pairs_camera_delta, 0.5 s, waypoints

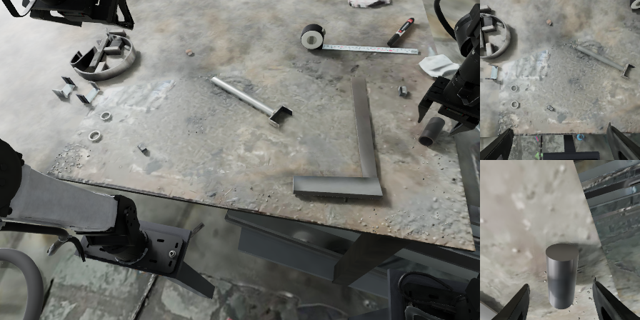R 427 -78 621, 11 51 86, 78 49 -39, 58. L -224 -225 463, 21 5 98, 96 16 -21, 92. Camera 574, -11 -52 -85

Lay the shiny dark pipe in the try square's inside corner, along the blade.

R: position x=+2 y=+13 z=+18 rotation rx=-1.9 ry=-0.1 rz=+0.6 grip=-1
